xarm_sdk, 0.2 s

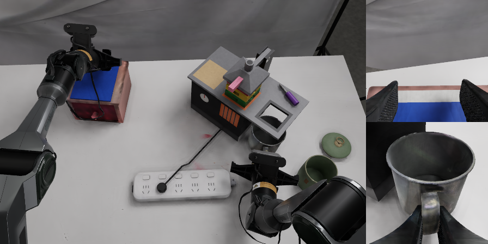R 374 -214 47, 87 -23 -44, -25 -97 2, 15. L 642 233 142, 74 -7 -67, -11 -99 -1, 60. Camera 8 6 847, 51 -1 -86, -2 -100 0
right.set_servo_cartesian([373.5, -213.7, 47.0, 177.1, -63.9, -11.8])
right.set_gripper_position(124)
left.set_servo_cartesian([642.0, 232.8, 141.9, -179.0, -47.6, -7.0])
left.set_gripper_position(514)

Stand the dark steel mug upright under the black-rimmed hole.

right.set_servo_cartesian([374.6, -212.6, 45.1, 178.0, -63.6, -12.5])
right.set_gripper_position(0)
left.set_servo_cartesian([641.8, 232.7, 143.5, -178.9, -47.9, -6.9])
left.set_gripper_position(512)
